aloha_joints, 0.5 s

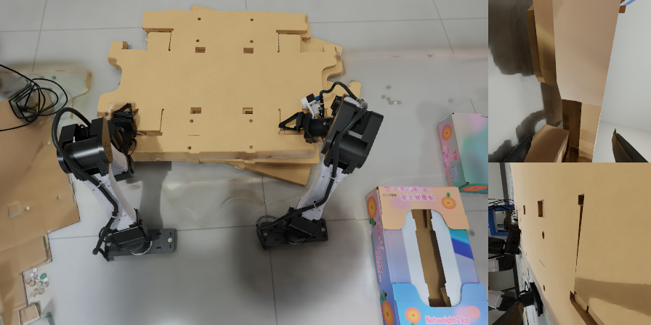R joints -28 118 69 -63 -57 -33, 322 -241 67, 23 84 -50, 1 -51 -86, 77. L joints 13 118 26 73 17 -85, 421 272 38, 95 -9 -31, 31 -1 95, 66. Camera -146 -32 1007, 36 -6 -93, -7 -100 4
[0.220, 2.061, 0.457, 1.269, 0.300, -1.485, 0.72, -0.496, 2.056, 1.208, -1.106, -0.999, -0.571, 0.84]

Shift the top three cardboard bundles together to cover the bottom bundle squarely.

[0.175, 2.123, 0.652, 1.152, 0.260, -1.501, 0.72, -0.497, 2.042, 1.221, -1.131, -1.000, -0.572, 0.85]
